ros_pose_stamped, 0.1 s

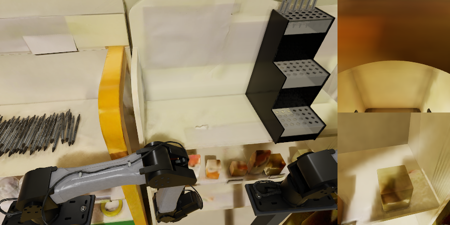R 142 -575 -144, 89 -18 -42, -20 -98 0, 92. L 225 -7 -244, 97 2 -23, 1 -100 -3, 63. Camera -218 19 540, 72 -4 -69, -7 -100 -1
right_pose: {position: {x: 0.1425, y: -0.5754, z: -0.1443}, orientation: {x: 0.837, y: -0.087, z: 0.538, w: 0.053}}
right_gripper: {position: 0.0919}
left_pose: {position: {x: 0.2248, y: -0.0072, z: -0.2440}, orientation: {x: -0.785, y: 0.007, z: -0.620, w: 0.016}}
left_gripper: {position: 0.0632}

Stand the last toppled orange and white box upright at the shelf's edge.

right_pose: {position: {x: 0.1425, y: -0.5753, z: -0.1443}, orientation: {x: 0.837, y: -0.087, z: 0.537, w: 0.053}}
right_gripper: {position: 0.0920}
left_pose: {position: {x: 0.2284, y: -0.0026, z: -0.2563}, orientation: {x: -0.788, y: 0.000, z: -0.616, w: 0.009}}
left_gripper: {position: 0.0616}
